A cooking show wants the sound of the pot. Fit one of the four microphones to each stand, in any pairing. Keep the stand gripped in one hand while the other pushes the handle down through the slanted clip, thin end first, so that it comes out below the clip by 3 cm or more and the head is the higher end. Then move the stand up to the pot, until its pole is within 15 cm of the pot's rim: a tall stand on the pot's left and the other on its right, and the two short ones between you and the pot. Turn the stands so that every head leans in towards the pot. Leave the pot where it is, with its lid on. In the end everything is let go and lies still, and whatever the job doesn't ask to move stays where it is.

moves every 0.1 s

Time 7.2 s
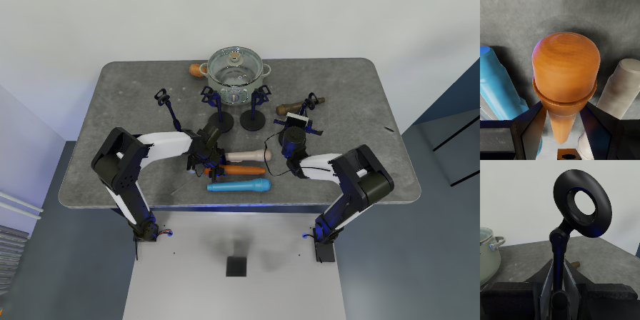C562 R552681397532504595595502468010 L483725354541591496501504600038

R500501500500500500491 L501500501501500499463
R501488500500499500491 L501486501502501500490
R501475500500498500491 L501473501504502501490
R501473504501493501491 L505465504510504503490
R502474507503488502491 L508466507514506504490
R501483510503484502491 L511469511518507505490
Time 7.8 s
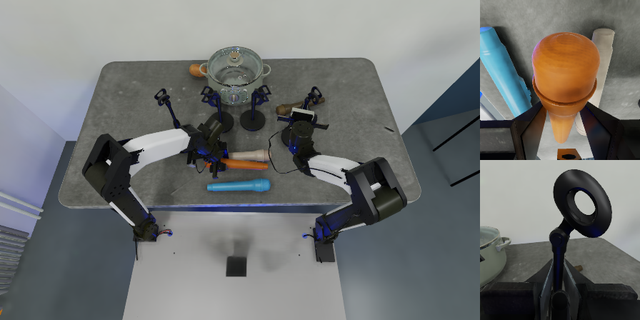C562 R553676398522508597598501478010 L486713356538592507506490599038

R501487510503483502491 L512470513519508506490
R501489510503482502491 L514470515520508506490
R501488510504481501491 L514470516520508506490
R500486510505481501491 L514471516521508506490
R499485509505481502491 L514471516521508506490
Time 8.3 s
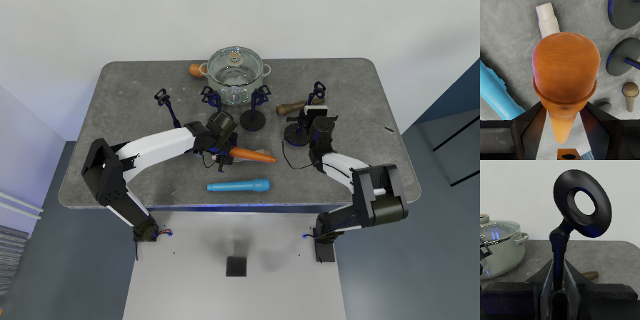C562 R556677403495511599600502505010 L492701362532590530522462590038

R499484509506481502491 L515470516521508506490
R499482510506481501491 L516469517522508505490
R499481509507482501491 L515471517522508506490
R499480509507483501491 L515471517522508506490
R499481508507484501491 L515470517522508506490
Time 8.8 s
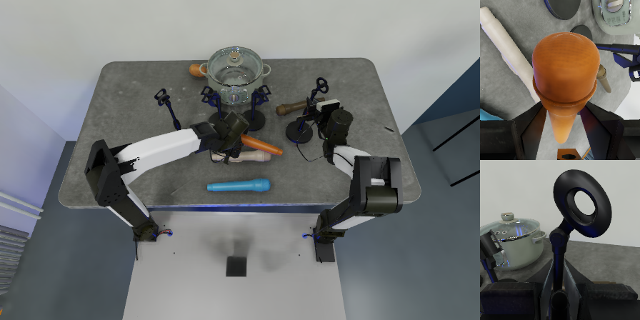C562 R557677407469511594595506531010 L499689369530579553537439570038

R499481507507485500491 L516469517522508505490
R499482506507487500491 L516469517522508505490
R499483506506488499491 L516468517522508505490
R500484506506489499491 L516468516522508505490
R500485505506489499491 L516468516523508505490
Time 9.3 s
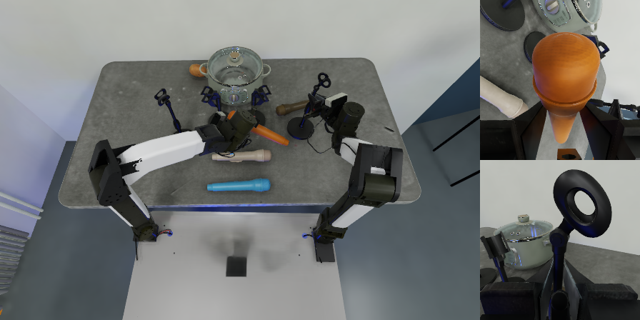C562 R558676410452509587588507548010 L506677376533562572551424542038

R500487504505490500491 L517467516523508505490
R500488504505491500491 L516467515523508506490
R500489504505492499491 L516468514522508506490
R500489503505493499491 L516467514522508505490
R499490503505493499491 L516467514522508505490
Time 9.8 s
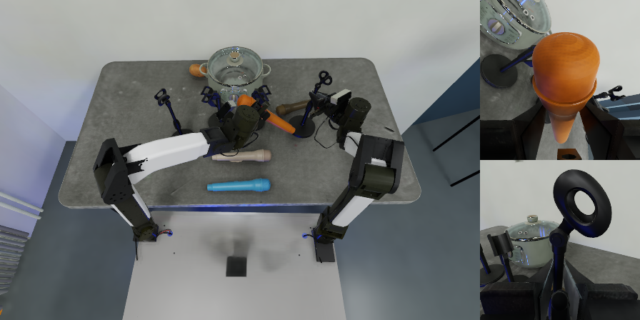C562 R558675411442508581581508558010 L514665383540539583561421508038

R499492502505494499491 L516466514523508505490
R499495502505495499491 L516465514523508505490
R499496502505495499491 L517465514522509505490
R499495501505496499491 L518464513522510505490
R499495501505498499491 L518464512522509505490
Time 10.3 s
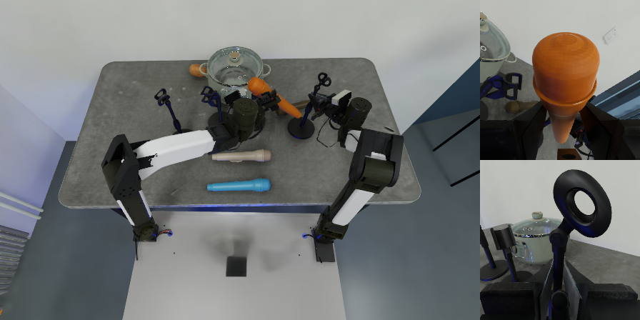C562 R558679412437508577578509563010 L521653390548516586567429476038

R499494501506498499491 L518464511523509505490
R499494501505499499491 L518464511523509505490
R499494500504499499491 L518463512523510504490
R499494499504499499491 L517464510521509504490
R499494500504499499491 L512474505515507503490
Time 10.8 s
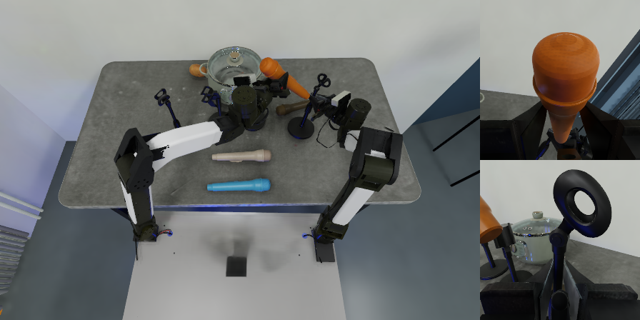C562 R558680412437507577577508563010 L529639396559495581566446448038

R499496500504499499491 L511479503513506503490
R499497500505499499491 L511480505513505502490
R499497500505499499491 L510480505513505502490
R500497500503500499491 L508482503511505501490
R500498500 L508486502510505501490
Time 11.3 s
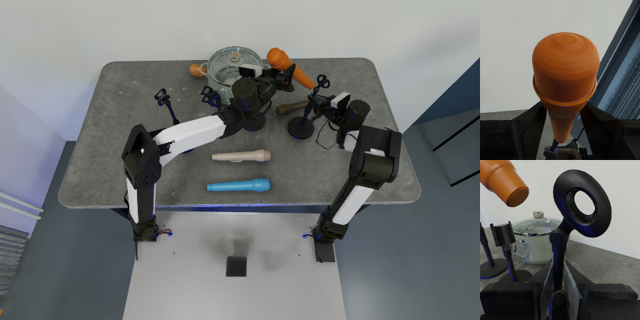C562 R558680412436506577577506564010 L533633399565485575564458436038

R500500500 L508489501509504501490
R500500500 L508491501509504501490
R500501501 L508491502509504501490
R500502501 L507491502509504501490
R501503501 L506492501508503501490
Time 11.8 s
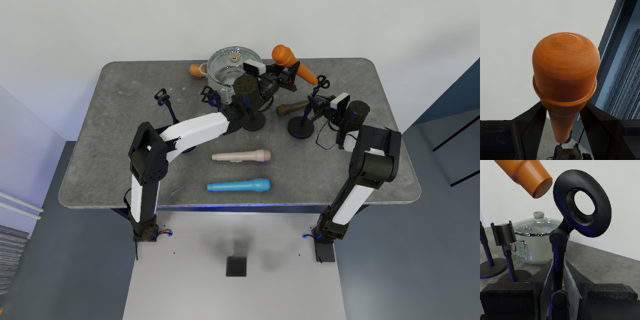C562 R558681412436505577577504564010 L537632401569480570562467429038

R501502500 L504492499506502500490
R500502500 L502493498504502499490
R500502500 L501493498503501498490
R501502501 L500494498
R501502501 L500495499
